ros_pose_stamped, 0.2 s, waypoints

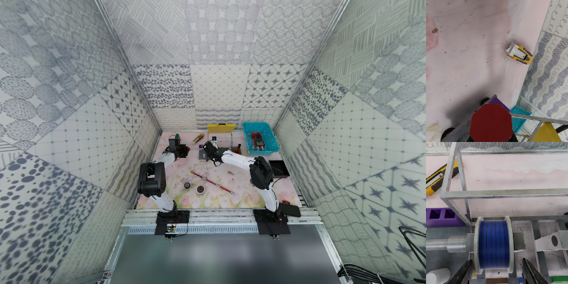R 425 42 126, 74 -2 -67, -2 -100 0, 49. L 455 255 101, 66 -34 -67, 71 0 70, 18. Camera -113 57 887, 63 -1 -77, -1 -100 0
right_pose: {position: {x: 0.4255, y: 0.0417, z: 0.1261}, orientation: {x: 0.913, y: -0.009, z: 0.407, w: 0.005}}
right_gripper: {position: 0.0490}
left_pose: {position: {x: 0.4546, y: 0.2547, z: 0.1013}, orientation: {x: 0.689, y: 0.599, z: 0.154, w: 0.378}}
left_gripper: {position: 0.0179}

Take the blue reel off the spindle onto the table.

right_pose: {position: {x: 0.4331, y: 0.0448, z: 0.1202}, orientation: {x: 0.914, y: 0.000, z: 0.405, w: 0.002}}
right_gripper: {position: 0.0499}
left_pose: {position: {x: 0.4547, y: 0.2547, z: 0.1013}, orientation: {x: 0.689, y: 0.599, z: 0.154, w: 0.378}}
left_gripper: {position: 0.0036}
